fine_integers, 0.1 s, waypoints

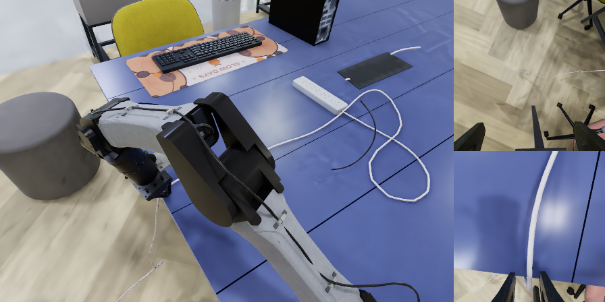R 373 -137 25, 14 -28 -95, -88 -47 0, 27. L 272 442 323, 47 0 -88, -2 -100 0, 92. Camera -26 -204 565, 66 -14 -74, -21 -98 0
37262,-13714,2477,25315,-15130,4011,2696,27220,44201,32263,30456,-284,7694,9220

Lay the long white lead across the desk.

37690,-14382,2025,25236,-15055,3932,1397,27233,44200,32284,30453,-289,7712,9220
